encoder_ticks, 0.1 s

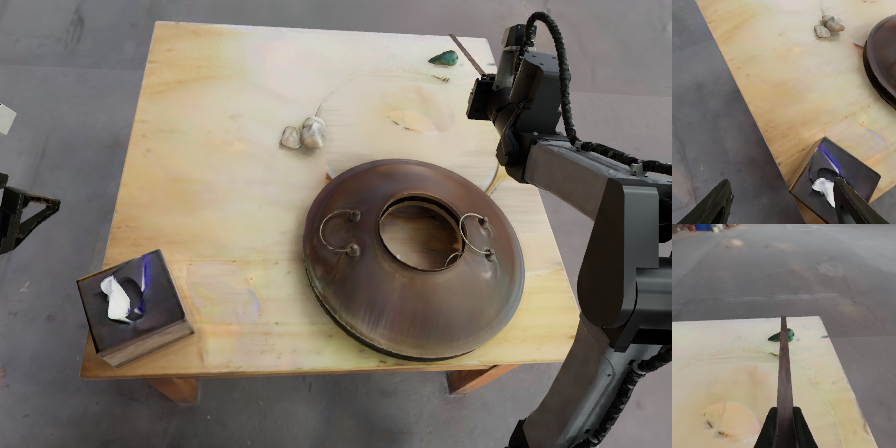R joints -4 117 79 19 0 0, 595 -340 171, 94 -6 -33, -7 -100 1, 11. L joints 13 67 69 -55 28 31, 305 290 250, 62 -33 -71, -47 -88 0, 69. Camera 3 -1 704, 50 -10 -86, -5 -99 9
2005,3375,2943,2259,2049,2044,11,2198,2816,2831,1427,2363,2403,69

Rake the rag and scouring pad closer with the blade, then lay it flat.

2002,3380,2938,2267,2049,2045,0,2198,2816,2831,1427,2363,2403,70
